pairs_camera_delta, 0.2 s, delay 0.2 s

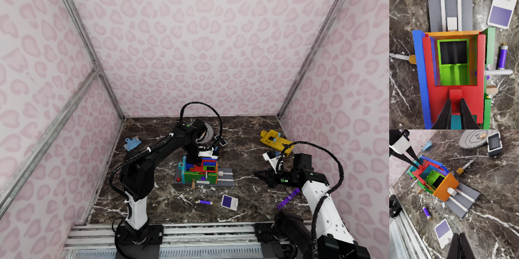R 285 204 765, -72 5 69, 68 -14 72, 0. L 20 166 824, 27 70 66, -6 70 -71, 13. Camera 874, 0 -66 -75

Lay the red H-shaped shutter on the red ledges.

R: position x=+0 y=+0 z=+0 | L: position x=+3 y=+6 z=+6 rotation rx=+4.1 ry=-0.4 rz=+0.2 grip=-13
